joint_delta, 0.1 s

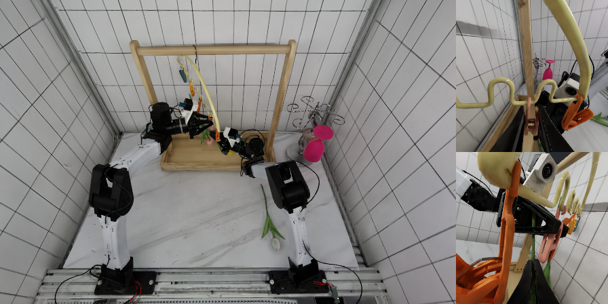R joints 20 130 82 76 -48 1, 486 4 257, 31 90 29, 85 -40 33, 3. L joints -16 120 101 17 59 6, 497 12 318, 24 -97 0, -97 -24 -5, 20. Camera -134 -53 879, 64 0 -76, -1 -100 0

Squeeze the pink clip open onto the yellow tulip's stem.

R515501503498570459497 L500500498487519501489
